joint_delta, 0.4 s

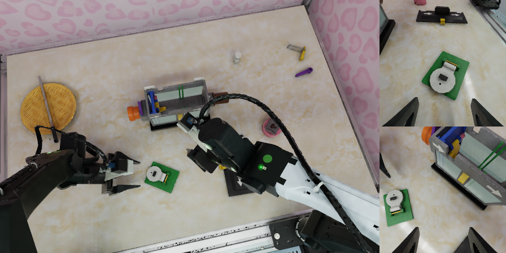R joints 43 84 55 -23 2 2, 287 -48 134, 47 39 -80, 64 -77 0, 61. L joints -4 110 51 -42 60 97, 248 141 46, -16 -85 -51, -99 13 10, 65. Camera 156 3 767, 27 -6 -96, -21 -98 0

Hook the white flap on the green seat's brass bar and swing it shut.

R500500500500500500501 L498527528466530589499
